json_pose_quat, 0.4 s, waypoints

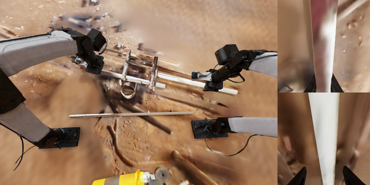R 233 -415 32, -7 -9 -99, 94 -33 -4, 65. L 350 211 22, 2 6 -100, 96 -27 1, 24. Camera 76 8 554, 24 -5 -97, -5 -100 3
{"right": {"position": [0.233, -0.415, 0.032], "rotation": [0.016, 0.813, 0.579, -0.056], "gripper": 0.065}, "left": {"position": [0.350, 0.211, 0.022], "rotation": [0.018, -0.796, -0.604, -0.028], "gripper": 0.024}}

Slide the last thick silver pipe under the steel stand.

{"right": {"position": [0.223, -0.468, 0.034], "rotation": [0.024, 0.801, 0.597, -0.038], "gripper": 0.066}, "left": {"position": [0.347, 0.204, 0.023], "rotation": [0.014, -0.801, -0.598, -0.006], "gripper": 0.000}}
